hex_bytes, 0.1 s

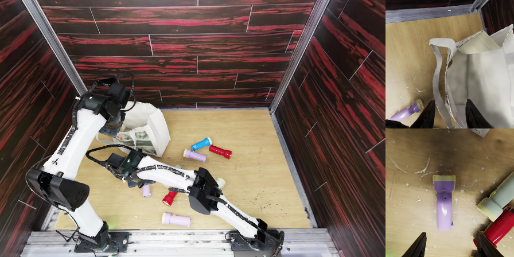R -214 775 339, -4 96 26, 98 -1 20, 61. L -330 590 483, -36 84 39, 27 -31 91, 36. Camera 886, -1 78 63, 100 1 0

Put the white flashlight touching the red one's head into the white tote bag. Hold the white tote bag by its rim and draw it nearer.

8087B88648118198225277E980287284E7DC82D97B
